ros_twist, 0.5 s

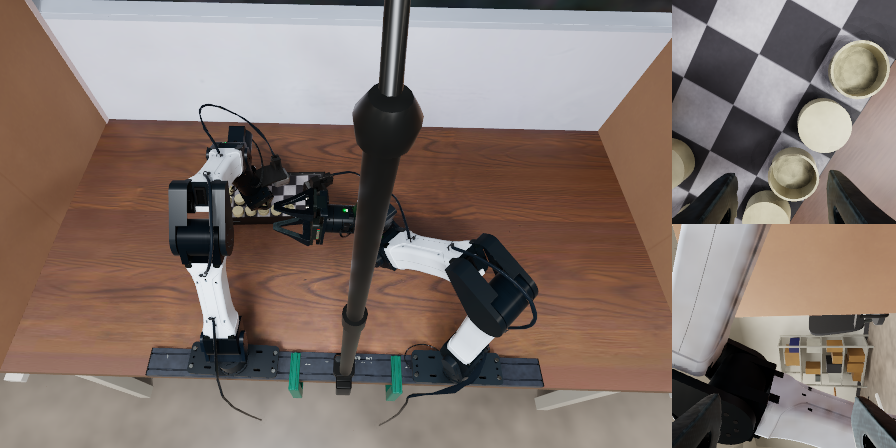R 221 140 318, -6 99 12, -11 12 -99, 58. L 414 231 90, 19 -19 -96, -84 -53 -6, 42. Camera -196 21 996, 51 1 -86, 3 -100 1

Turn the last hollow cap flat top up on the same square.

right_twist: {linear: {x: 0.000, y: 0.000, z: 0.000}, angular: {x: 0.00, y: 0.00, z: 0.00}}
right_gripper: {position: 0.058}
left_twist: {linear: {x: 0.000, y: -0.001, z: 0.000}, angular: {x: -0.01, y: 0.01, z: -0.01}}
left_gripper: {position: 0.042}
